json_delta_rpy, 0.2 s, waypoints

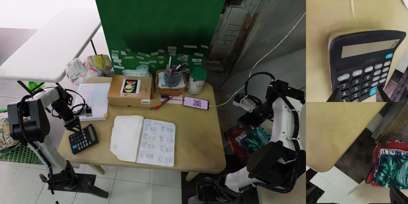R 276 -443 205, 11 12 -99, 64 -77 -2, 93. L 249 378 59, -32 -36 -88, -74 -48 47, 43. Camera -98 -39 877, 56 3 -83, 7 -100 1

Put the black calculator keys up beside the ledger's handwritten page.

{"right": {"position": {"x": -0.1, "y": -0.2, "z": 0.2}, "rotation": {"roll": -0.2, "pitch": -0.4, "yaw": -0.3}, "grip": 1.00}, "left": {"position": {"x": 7.0, "y": 19.9, "z": 1.5}, "rotation": {"roll": 3.3, "pitch": -4.7, "yaw": -1.2}, "grip": 0.47}}
